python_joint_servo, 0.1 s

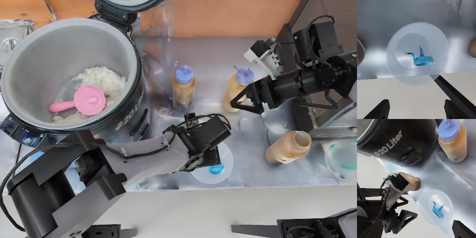R joints 15 91 71 -46 -38 -7, 315 -109 358, 13 69 -72, 55 -65 -53, 83. L joints -57 109 61 -23 3 -64, 212 -17 188, 14 -28 -95, 9 -95 29, 66. Camera 36 70 885, 40 -3 -92, -3 -100 2
right.servo_j([0.269, 1.592, 1.234, -0.807, -0.665, -0.130])
right.gripper.move(0.083)
left.servo_j([-0.993, 1.900, 1.056, -0.396, 0.049, -1.111])
left.gripper.move(0.066)

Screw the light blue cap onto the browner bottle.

right.servo_j([0.249, 1.749, 1.471, -1.093, -0.752, -0.250])
left.servo_j([-1.007, 1.994, 1.035, -0.262, 0.114, -1.259])
